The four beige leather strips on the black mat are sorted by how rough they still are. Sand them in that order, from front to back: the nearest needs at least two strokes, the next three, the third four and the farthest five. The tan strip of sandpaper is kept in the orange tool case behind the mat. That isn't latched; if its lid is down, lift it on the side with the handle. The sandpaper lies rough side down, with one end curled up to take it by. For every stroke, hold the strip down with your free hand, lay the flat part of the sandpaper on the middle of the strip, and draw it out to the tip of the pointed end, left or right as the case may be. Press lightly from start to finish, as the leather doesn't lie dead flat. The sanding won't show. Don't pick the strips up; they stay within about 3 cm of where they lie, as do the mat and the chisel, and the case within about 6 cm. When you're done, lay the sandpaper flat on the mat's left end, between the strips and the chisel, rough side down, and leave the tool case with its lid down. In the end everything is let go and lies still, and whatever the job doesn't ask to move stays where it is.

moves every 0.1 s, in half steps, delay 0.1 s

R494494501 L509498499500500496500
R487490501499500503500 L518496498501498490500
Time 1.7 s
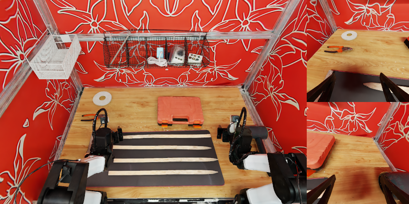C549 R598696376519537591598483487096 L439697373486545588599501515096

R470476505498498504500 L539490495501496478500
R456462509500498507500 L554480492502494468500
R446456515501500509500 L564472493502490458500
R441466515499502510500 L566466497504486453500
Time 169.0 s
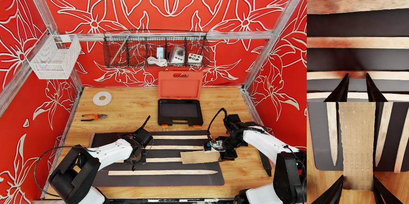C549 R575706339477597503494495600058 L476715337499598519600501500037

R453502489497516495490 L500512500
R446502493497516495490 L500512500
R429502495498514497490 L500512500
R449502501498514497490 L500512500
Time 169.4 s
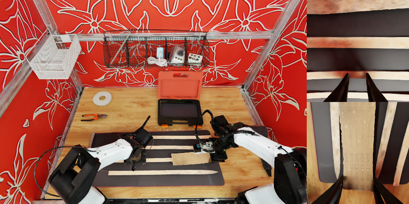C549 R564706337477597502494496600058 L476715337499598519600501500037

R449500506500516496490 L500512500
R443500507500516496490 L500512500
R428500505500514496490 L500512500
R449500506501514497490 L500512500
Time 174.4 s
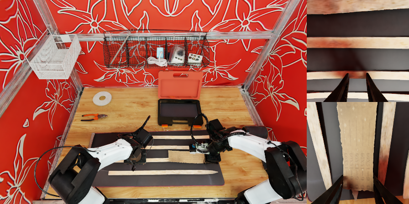C549 R564714340477597506506495600058 L476715337499598519600501500037

R569506478496488498490 L500512500
R568504477497488495490 L500512500
R568502477496488493490 L499512498
R568502477496488493490 L499512498
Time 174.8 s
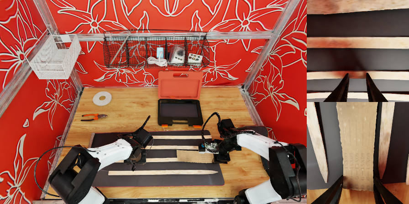C549 R574715340477597506506495600058 L476715337499598519600501500037

R571502477496488493490 L499512498
R569502478496488493490 L500512500
R569502478496488493490 L500512500
R568502481497488492490 L500512500
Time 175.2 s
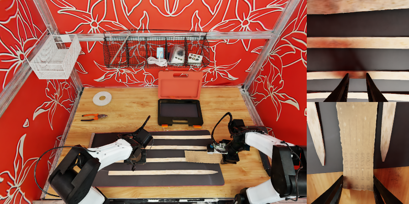C549 R585715340479598506505495600058 L476715337499598519600501500037

R569502483496488490490 L500512500
R570500484496488490490 L500512500
R571500486496488493490 L499512498
R571502486494490494490 L500512500
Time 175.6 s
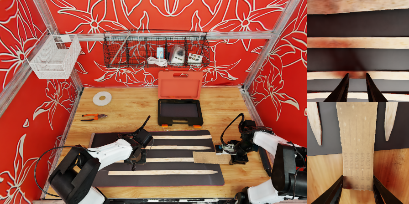C549 R596715339482598507505494600058 L476715337499598519600501500037

R567504487493488497490 L500512500
R564504486494488499490 L500512500
R553498483494492501490 L500512500
R544494480494498501490 L499512498
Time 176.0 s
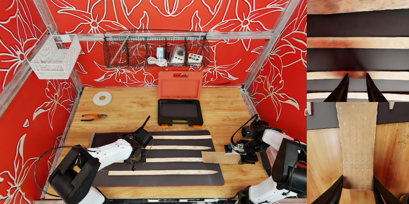C549 R607715339484598507505494600058 L476715337499598519600501500037

R521478480494496501490 L500512500
R504466481492494503490 L500512500
R494456483493492504490 L499512498
R488450484493492504490 L499512498
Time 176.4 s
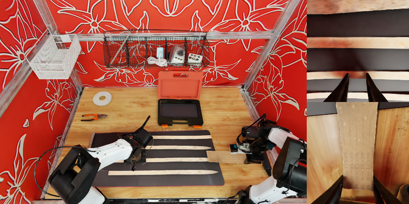C549 R612712339484599506506494600058 L476715337499598519600501500037

R472462482495492503490 L499502498
R457476480493492504490 L499494498
R430488478493494504490 L499476498
R414494478492496503490 L500460500
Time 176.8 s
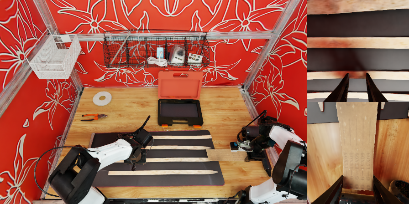C549 R610707340485599507502494600058 L476715337499598519600501500037

R411498475492500503490 L500450500
R412498479492504503490 L498446508
R414498483492508503490 L491450512
R410498488494508501490 L486454516
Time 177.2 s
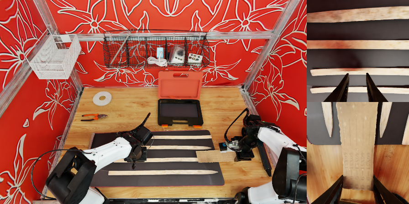C549 R595706339484599505497495600058 L477710338500598520600500500037

R439500489494508501490 L487466510495502503500
R440500495497510502490 L487474517495504503500
R434500501497510502490 L485480528495504503500
R417498507498506501490 L482482539494504501500
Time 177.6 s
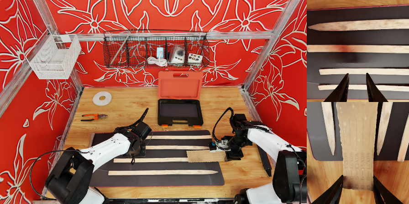C549 R584706339484599503498496600058 L476706342499598521600501501037

R439498508497506502490 L487488529494504501500
R442498517498510501490 L490490525494506501500
R436498521498510501490 L491492527494508501500
R418498523498508501490 L490490537493506500500
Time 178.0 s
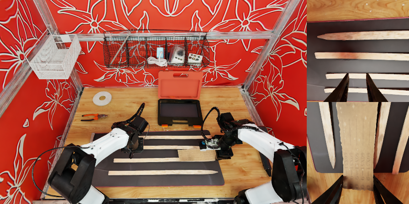C549 R573706341484599503498497600058 L473705347498598521600501501037

R438498517498506501490 L492492529493506500500
R442498520498508501490 L496492519494506499500
R434498520498508501490 L497492511494506499500
R419498525498506501490 L497492511494504499500
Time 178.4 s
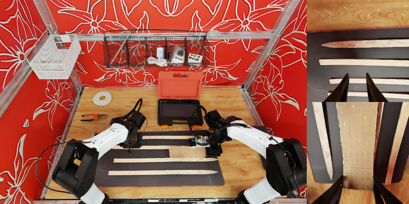C549 R562705344484599503499497600058 L471705352499598520600501500037

R437498516 L499492510496502500500
R441500518498508501490 L500494504493502500500
R436500519498506501490 L501494502493502500500
R419500522 L500494500494502499500
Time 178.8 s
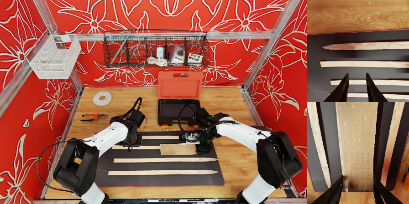C549 R551705348483599503500497600058 L471704354499598520600501499037

R416504520 L499494498
R426506518497506499490 L501494497
R440506514497506499490 L501494497
R463506509497506499490
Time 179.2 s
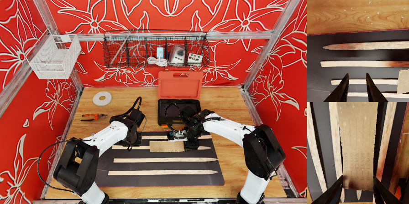C549 R537705352482598504500496600058 L471704354499598519600501499037

R470506505
R473508505
R470510505
R475510501
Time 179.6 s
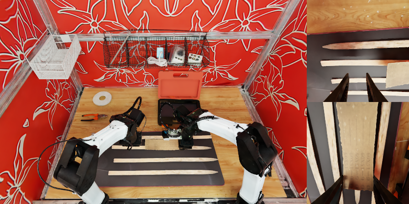C549 R532705354482598504502496600058 L471704354499598518600501498037

R478510499
R484508501
R484508501
R484508501
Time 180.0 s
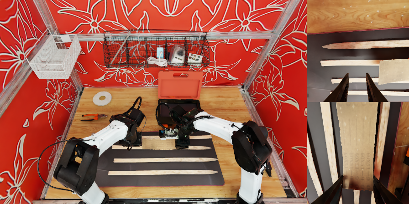C549 R528706354482598504502496600058 L471704353499598518600501498037

R481508500
R487506498
R493506497
R500506496
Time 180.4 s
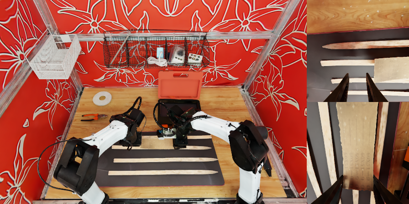C549 R526707355482598504502496600058 L471704353499598518600501498037

R500506496
R500506496
R500506496
R500506496
R498502497
hold
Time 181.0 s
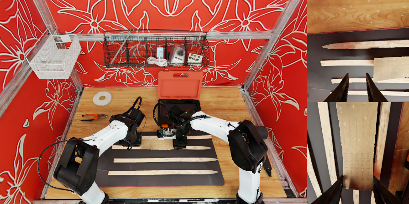C549 R526707355482598503502497600058 L471704353499598518600501498037

hold
hold
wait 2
R500502500 L501510502
R500504500 L499518503
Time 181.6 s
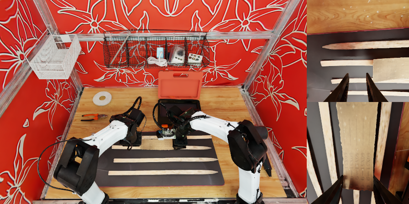C549 R526707355483598503502497600058 L471704354500598518600501498037

R501506502499502498490 L498538501
R501510502498502497490 L493554497
R501512502499502494490 L493564493
R501510502499500494490 L495562492
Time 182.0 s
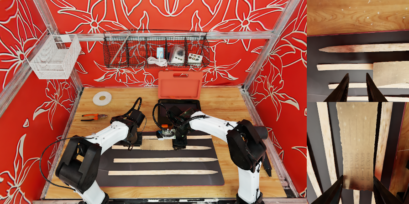C549 R526708355484599502503498600058 L471708355500598519600500499037

R500506500 L498552497
R501504502 L498546497
R503508501 L499536494
R503514501 L497530492
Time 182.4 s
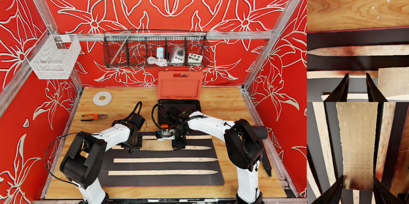C549 R526709355486599502503499600058 L471715355500598519600500499037

R507520500 L496522490
R510524501 L496522490
R521524499 L496522490
R529524498 L496522490
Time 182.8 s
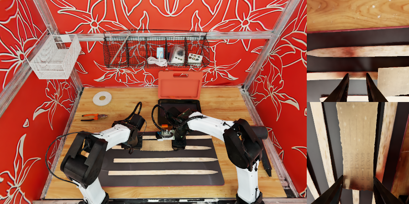C549 R526711355486599502503498600058 L471715355500598519600500499037

R539518499 L496522490
R549508503 L496522490
R566502499502500496490 L496522490
R585500497503500493490 L496522490
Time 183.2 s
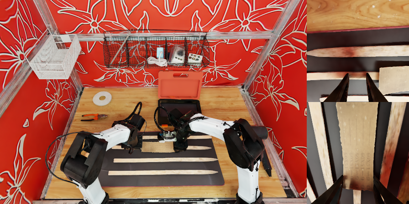C549 R528714354483599500503500600058 L471715355500598519600500499037

R594500496502498492490 L496522490
R595498493503496493490 L496522490
R590498493502496496490 L496522490
R587498493503494498490 L496522490
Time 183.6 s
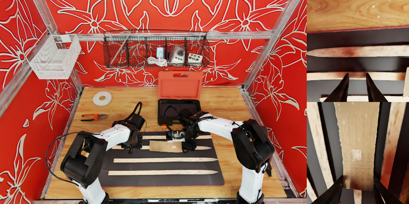C549 R540714354484599500505501600058 L471715355500598519600500499037

R586500494504494500490 L496522490
R582500496503494501490 L496522490
R580502495503494501490 L496522490
R578500496504492502490 L496522490
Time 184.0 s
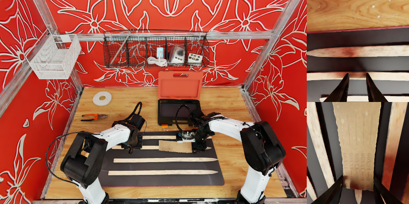C549 R552715354484599500506501600058 L471715355500598519600500499037

R576498493504492500490 L496522490
R576498493504492500490 L496522490
R573496492503492498490 L496522490
R575496491502492496490 L496522490
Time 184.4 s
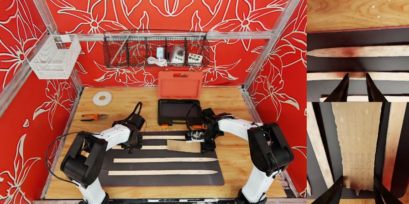C549 R563716354484599501506500600058 L471715355500598519600500499037

R575496488501492494490 L496522490
R576496486500492493490 L496522490
R577496483500492493490 L496522490
R576496481500492493490 L496522490
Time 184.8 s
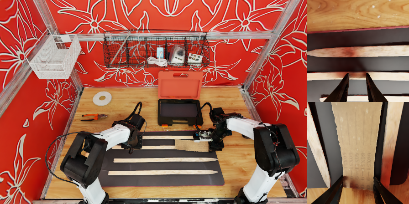C549 R573716355485599502506499600058 L471715355500598519600500499037

R577494480500492493490 L496522490
R577494480500492493490 L496522490
R576494481499492494490 L496522490
R573494481499492494490 L496522490
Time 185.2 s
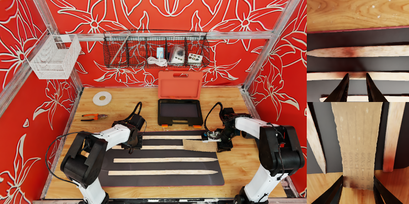C549 R584716355488599502506499600058 L471715355500598519600500499037

R573494481500492496490 L496522490
R573494481500492496490 L496522490
R572494483499492498490 L496522490
R569494483499492498490 L496522490
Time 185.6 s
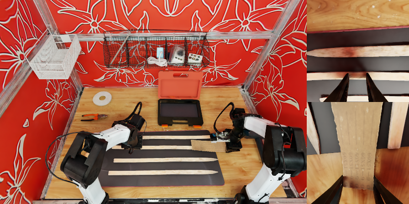C549 R596716354490599502506498600058 L471715355500598519600500499037

R557490486500490500490 L496522490
R548486489500490500490 L496522490
R529472489498490501490 L496522490
R514460489497492499490 L496522490
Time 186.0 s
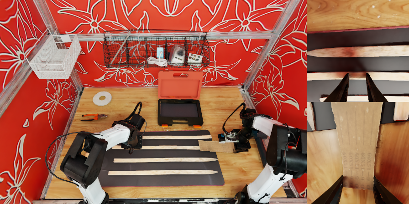C549 R605715354490599503506497600058 L471715355500598519600500499037

R500452486496494500490 L496522490
R497448483496496500490 L496522490
R475456483 L496522490
R454468484 L496522490
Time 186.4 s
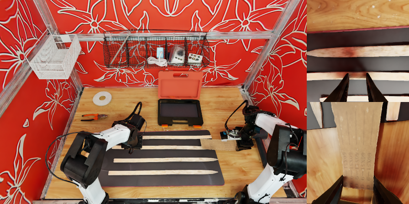C549 R606710355490600502504499600058 L471715355500598519600500499037

R428478483 L496522490
R415484485 L496522490
R411488482 L496522490
R441492480498506501490 L496522490
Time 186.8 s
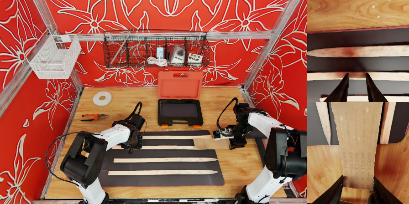C549 R594707355491600502499498600058 L471715355500598519600500499037

R443492481498508501490 L496522490
R436492484498508501490 L496522490
R419492487500508500490 L496522490
R436492488500506500490 L496522490
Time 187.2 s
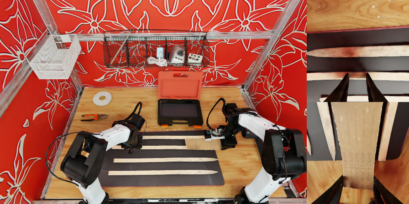C549 R583707354491600500500500600058 L471715355500598519600500499037

R442490494501508502490 L496522490
R438490499501510502490 L496522490
R421490502503508501490 L496522490
R437494501501506502490 L496522490
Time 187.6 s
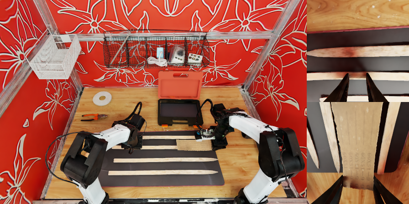C549 R572706353491600501500499600058 L471715355500598519600500499037

R439500500498508501490 L496522490
R437502501498508501490 L496522490
R419500503501506502490 L496522490
R436498500 L496522490
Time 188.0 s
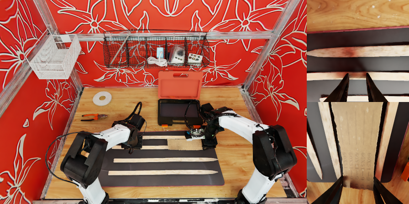C549 R560706353491600500500500600058 L471715355500598519600500499037

R440498502501508502490 L496522490
R435498505501508502490 L496522490
R420500507499508503490 L496522490
R437500501 L496522490
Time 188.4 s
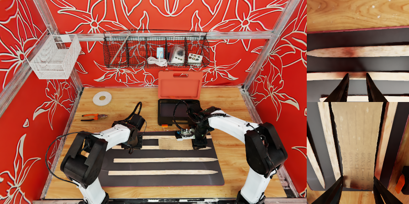C549 R548706354491600501500499600058 L471715355500598519600500499037

R443504500498506501490 L496522490
R450506498498506501490 L496522490
R446508501 L496522490
R450508498 L496522490
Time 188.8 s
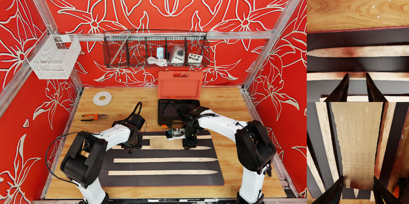C549 R538707355490600501501499600058 L471715355500598519600500499037

R460506499 L496522490
R476502503 L496522490
R482502502 L496522490
R484502501 L496522490
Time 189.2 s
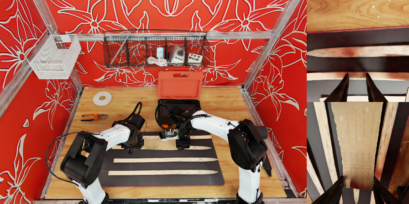C549 R531708355490599501501499600058 L471715355500598519600500499037

R481504500 L496522490
R482504497 L496522490
R483504499 L496522490
R485504498 L496522490
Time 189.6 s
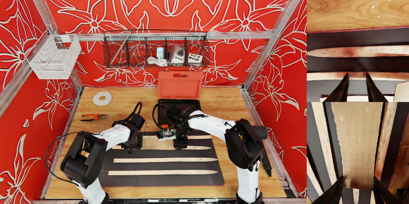C549 R528709355490599502502499600058 L471715355500598519600500499037

R486504500 L496522490
R492504498 L496522490
L496522490
L496522490
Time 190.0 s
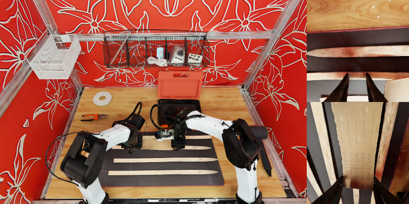C549 R526709355490599501502499600058 L471715355500598519600500499037

L496522490
L496522490
L496522490
L496522490
L496522490
R503506501494502490490 L496522490
R505512504490502480490 L496522490
R509518504491502482490 L496522490
R517520494494500487490 L496522490
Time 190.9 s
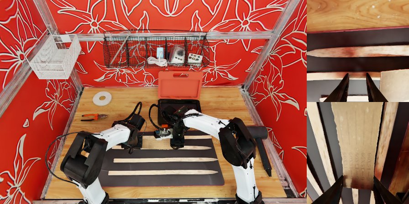C549 R525710356494600499503501600058 L471715355500598519600500499037

R528514488495500492490 L496522490
R534512491497500495490 L496522490
R546510490 L496522490
R552504493 L496522490
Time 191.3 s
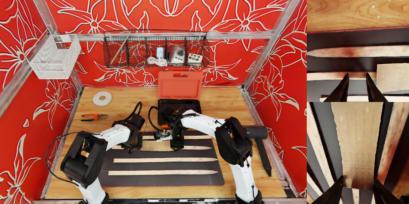C549 R527713355498600496504504600057 L471715355500598519600500499037

R568496495502498496490 L496522490
R584494495501498494490 L496522490
R588494494503496493490 L496522490
R588492497502496496490 L495522489
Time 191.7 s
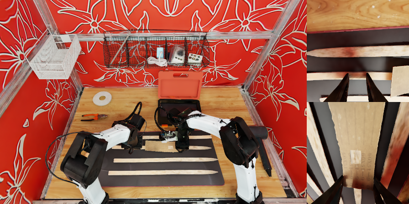C549 R534714354497600495505505600058 L471715355500598519600500499037

R585492497503494498490 L496522490
R583494498504494500490 L496522490
R582494499506494501490 L495522489
R578496501506494501490 L496522490
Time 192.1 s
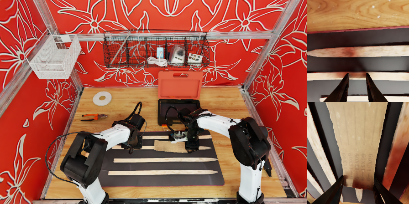C549 R547715353498600494506506600057 L471715355500598519600500499037

R577496502507492503490 L496522490
R574494501507492503490 L496522490
R574494501506492501490 L495522489
R574494498504492500490 L495522489
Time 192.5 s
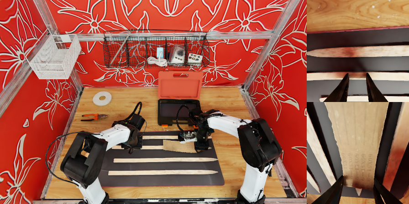C549 R558715353497600495506505600057 L471715355500598519600500499037

R572494498503492498490 L495522489
R574494494502492496490 L496522490
R574494494504492495490 L495522489
R576494493503492493490 L495522489
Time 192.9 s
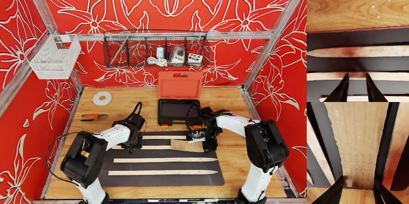C549 R568715354498600496506505600057 L471715355500598519600500499037

R577494492503492493490 L496522490
R577494492503492493490 L495522489
R555494489501492494490 L495522489
R550494490502492496490 L495522489
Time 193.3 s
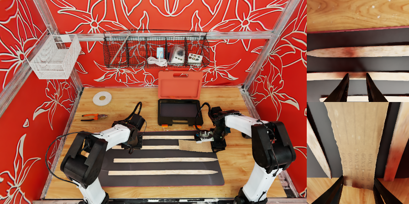C549 R579715354500600496506504600057 L471715355500598519600500499037

R544494491502492496490 L496522490
R546494490501494497490 L496522490
R539492490502494496490 L495522489
R532492492502494496490 L495522489
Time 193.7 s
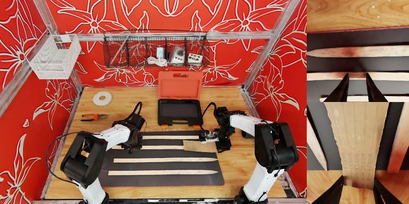C549 R585716354501600496506504600057 L471715355500598519600500499037

R529492489502494496490 L496522490
R531492490 L496522490
R531492490 L495522489
R531492490 L495522489
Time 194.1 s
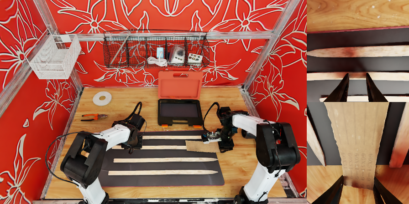C549 R588716354502600496505504600057 L471715355500598519600500499037

R530492491 L496522490
R527492490 L495522489
R520492490 L496522490
R515492490 L495522489
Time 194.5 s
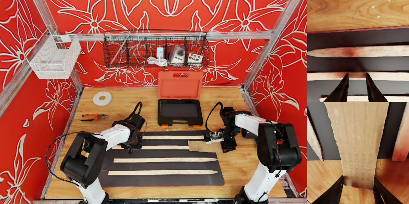C549 R591716354502600495505504600057 L471715355500598519600500499037

R511492491 L495522489
R511492491 L495522489
R511492491 L495522489
R511492491 L495522489
